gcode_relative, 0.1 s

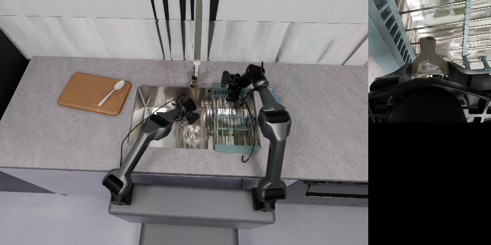R 492 -174 255, 9 35 -93, -98 17 -3, 54. L 498 97 67, 41 32 -86, 72 -68 9, 52. Camera -193 18 1177, 48 3 -87, 4 -100 -1

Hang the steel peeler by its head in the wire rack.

T1 G91 G1 X1.1 Y1.0 Z-6.9 A0.3 B0.1 C0.0 S13.2
T2 G91 G1 X0.0 Y0.0 Z0.0 A0.0 B0.0 C0.0 S51.3
